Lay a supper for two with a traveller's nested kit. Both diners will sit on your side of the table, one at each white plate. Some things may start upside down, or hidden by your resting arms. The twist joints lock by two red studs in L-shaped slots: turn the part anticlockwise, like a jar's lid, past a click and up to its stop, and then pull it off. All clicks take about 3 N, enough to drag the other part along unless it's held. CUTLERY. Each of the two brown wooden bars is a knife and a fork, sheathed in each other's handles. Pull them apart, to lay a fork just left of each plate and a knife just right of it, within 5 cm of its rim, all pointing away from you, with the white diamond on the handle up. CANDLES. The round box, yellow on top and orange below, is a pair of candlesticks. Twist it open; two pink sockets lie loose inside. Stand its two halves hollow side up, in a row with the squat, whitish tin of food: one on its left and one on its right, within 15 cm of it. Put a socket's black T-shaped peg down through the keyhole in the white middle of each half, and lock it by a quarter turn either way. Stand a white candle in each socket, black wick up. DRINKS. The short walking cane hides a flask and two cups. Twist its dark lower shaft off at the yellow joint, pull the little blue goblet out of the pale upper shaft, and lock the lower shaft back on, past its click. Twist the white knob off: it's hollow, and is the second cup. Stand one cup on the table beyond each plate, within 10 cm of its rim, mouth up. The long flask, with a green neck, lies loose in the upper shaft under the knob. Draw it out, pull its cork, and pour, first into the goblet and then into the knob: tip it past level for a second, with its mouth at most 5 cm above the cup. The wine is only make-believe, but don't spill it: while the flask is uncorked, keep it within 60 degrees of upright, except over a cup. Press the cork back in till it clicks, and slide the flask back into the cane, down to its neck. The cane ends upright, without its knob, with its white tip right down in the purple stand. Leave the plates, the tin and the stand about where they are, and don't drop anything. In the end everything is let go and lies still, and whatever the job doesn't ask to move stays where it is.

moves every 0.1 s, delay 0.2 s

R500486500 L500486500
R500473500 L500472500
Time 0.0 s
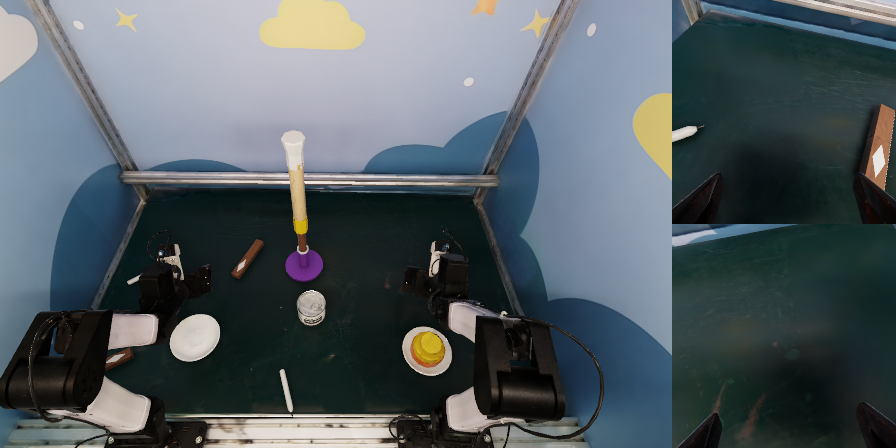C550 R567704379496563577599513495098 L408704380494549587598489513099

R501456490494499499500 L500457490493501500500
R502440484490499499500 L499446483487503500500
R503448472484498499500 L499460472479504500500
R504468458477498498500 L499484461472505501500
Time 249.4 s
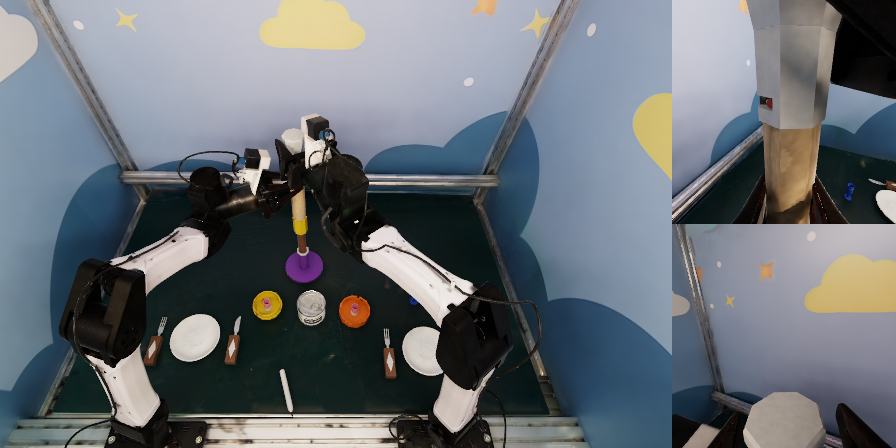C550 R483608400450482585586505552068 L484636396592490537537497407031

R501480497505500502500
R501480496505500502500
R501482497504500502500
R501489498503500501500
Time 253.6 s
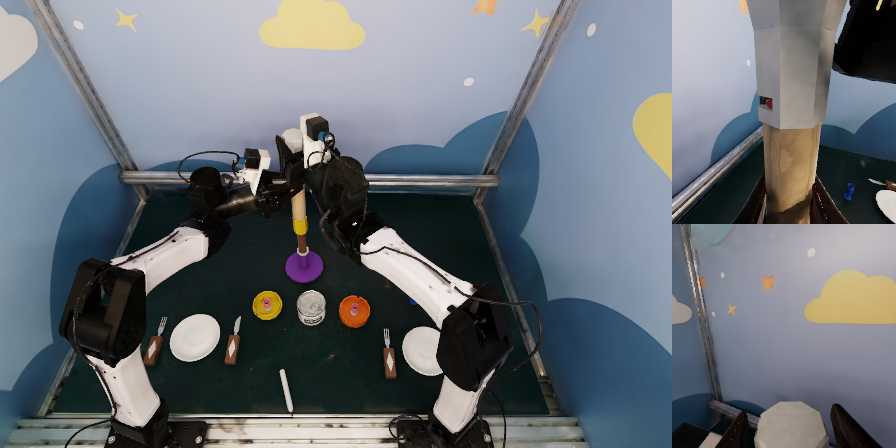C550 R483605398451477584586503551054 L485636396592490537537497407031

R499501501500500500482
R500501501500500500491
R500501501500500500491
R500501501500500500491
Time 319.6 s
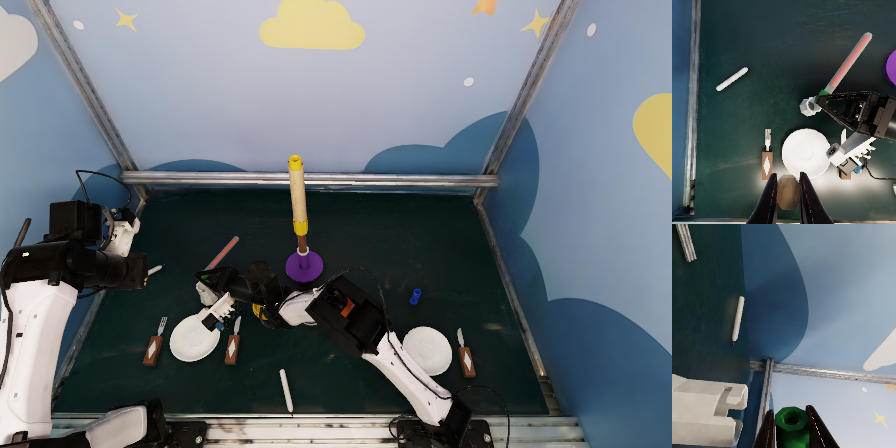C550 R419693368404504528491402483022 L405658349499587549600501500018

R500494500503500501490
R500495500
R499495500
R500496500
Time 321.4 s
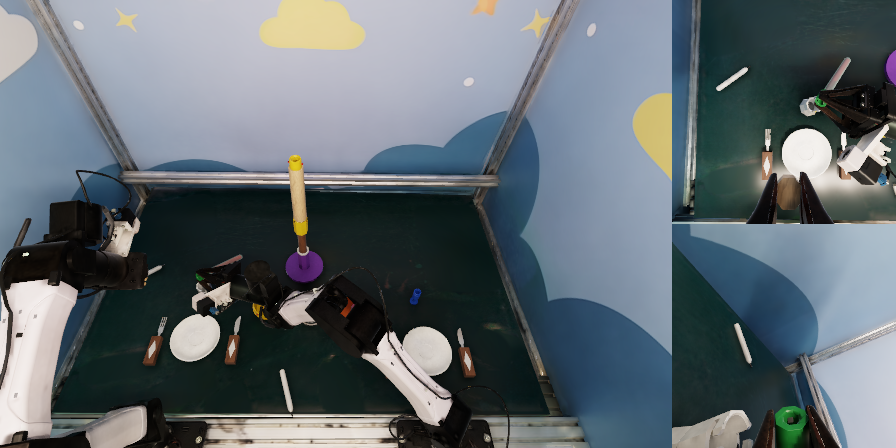C550 R419691368404502528514416552022 L405658349499587549600501500018

R500500499492500503490
R500500499495500501490
R500500500497500501490
hold
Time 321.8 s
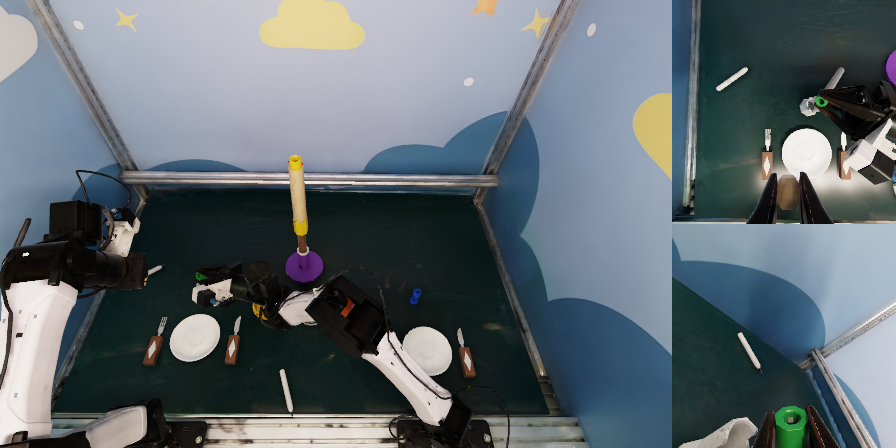C550 R419691368404501528517423561022 L405658349499587549600501500018

hold
hold
hold
R500490499495500501490 L505497500502504499490
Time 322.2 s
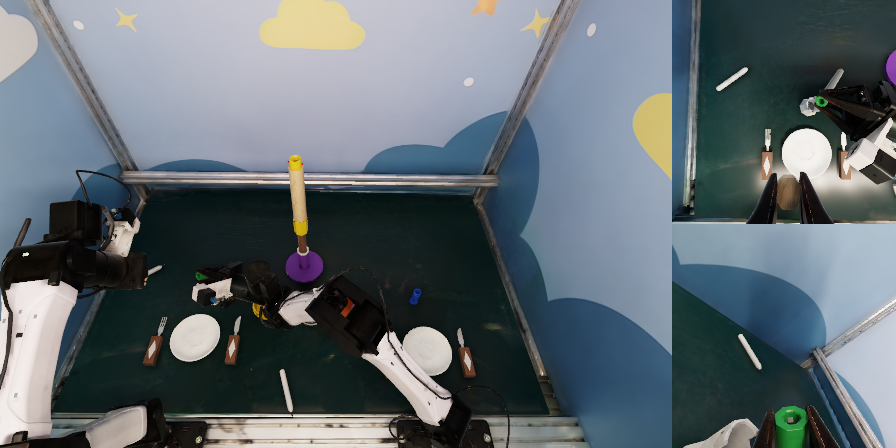C550 R419691368404501528517424563022 L405658349499587549600501500018

R501479499490500502490 L509494499503508499490
R503467495484496503490 L516491498504514497490
R505455491481493504490 L522488498505519497490
R508447484481487505490 L525487498506521496490
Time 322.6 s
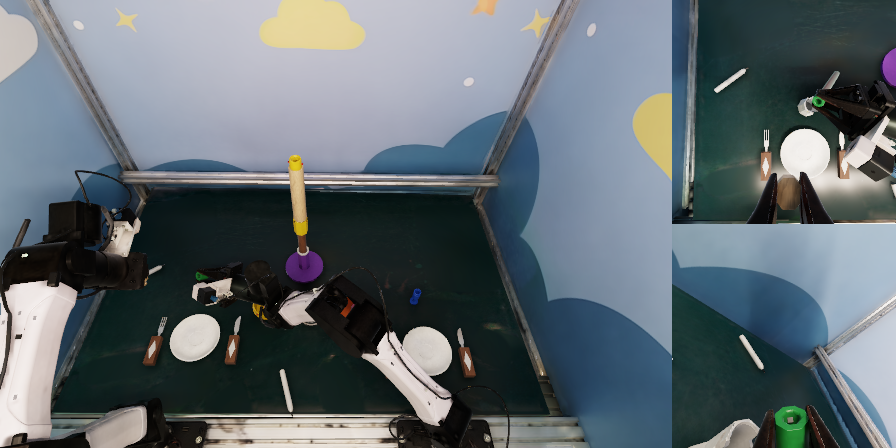C550 R419691368404503528518429569022 L406657348502586551600500496018

R511448476483483506490 L527485497506522496490
R516460473483479504490 L528483497507523495490
R519471471483477503490 L530481496507524495490
R521476470482476502490 L532481495508525495490
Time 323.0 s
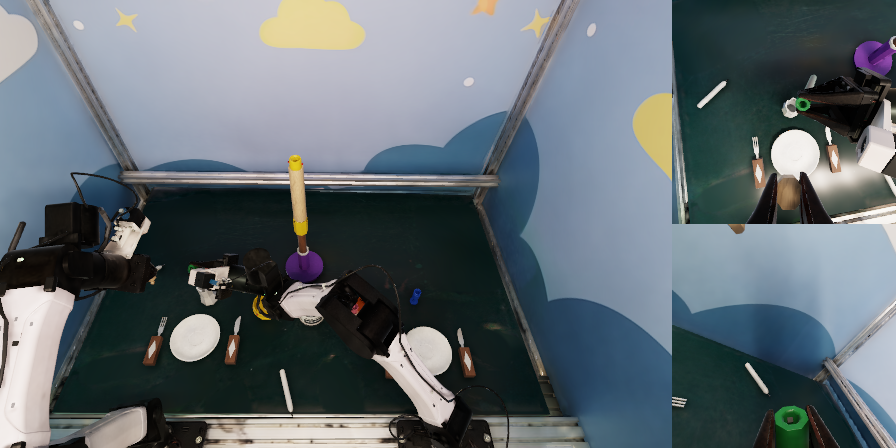C550 R420675363401498515514442580022 L412654348514583553598496479018

R522473469482476503490 L533481494508526495490
R523467468482477504490 L532481494508527495490
R524462469483477506490 L531480494508527495490
R524461471482479506490 L530481495509527496490
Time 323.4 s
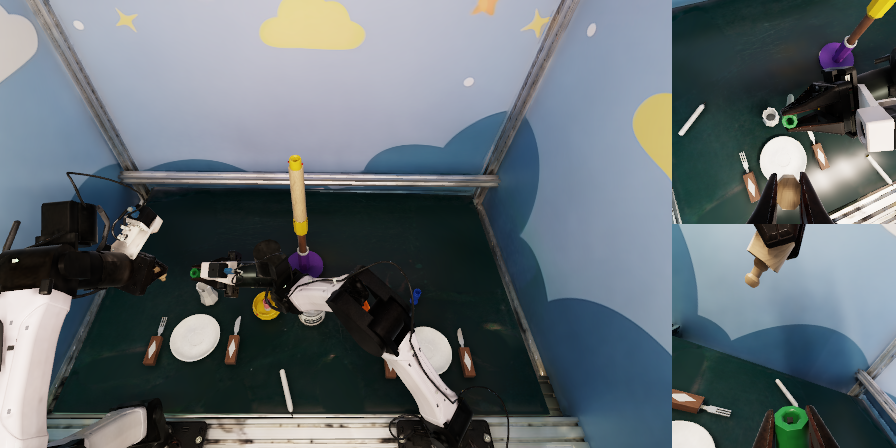C550 R425671357400496495497459591022 L420650347529579554591494459018

R524462474482480505490 L529483496508527497490
R522466476480480504490 L529485497508527498490
R520468477480480504490 L528485498508526498490
R518472478481481504490 L529488498508526497490
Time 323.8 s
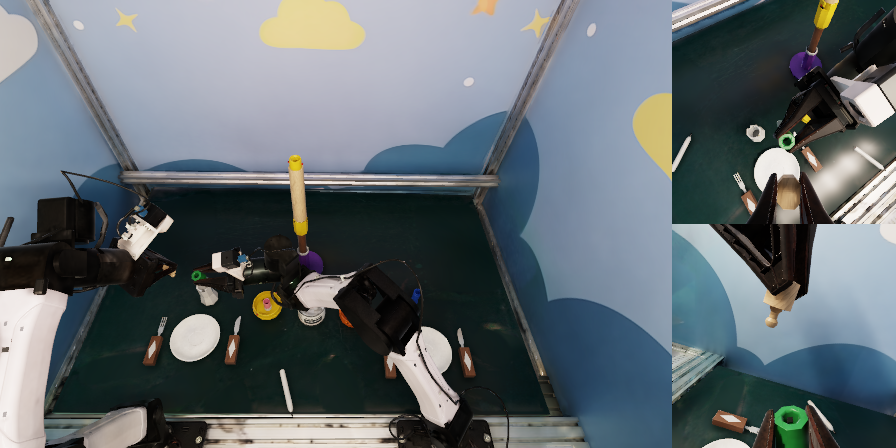C550 R429662350403487477481475595022 L427645346543574552579497439018

R516477480483483503490 L527491498508524496490
R512486486487487502490 L522494498506520496490
R508495492489491500490 L518499499505515497490
R504503498490494498490 L515503499504512497490
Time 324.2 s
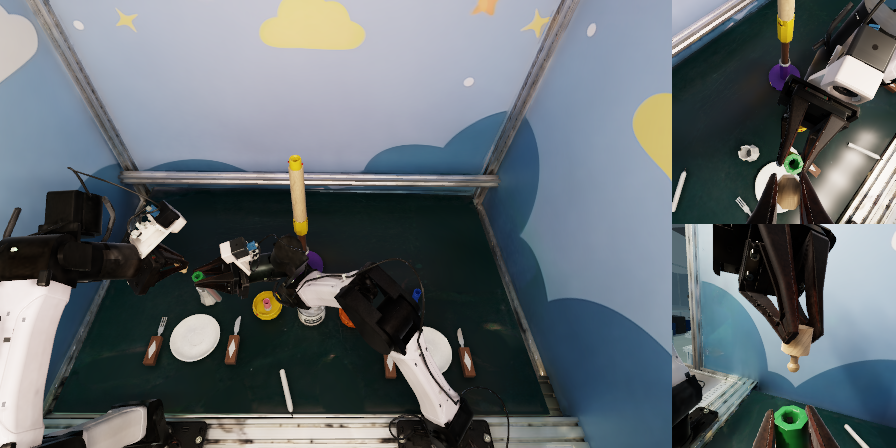C550 R434654344410477464466488593022 L433643346554570547565501424018

R500508501491496496490 L513506500503511498490
R498511503492497496490 L511507501503509498490
R498510505493498496490 L509505500503507498490
R498510505495499496490 L508506499502506497490
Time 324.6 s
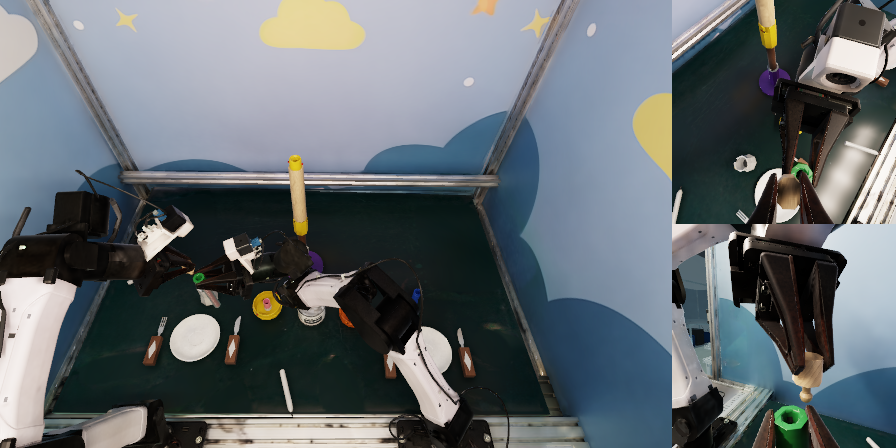C550 R435652342412474461461493592022 L435644345557569544559502420018

R498509505496500497490 L507506498501505497490
R498507505497501497490 L507503498500504497490
R498506506498502498490 L506503499500504498490
R498505506498502498490 L506502499500504498490
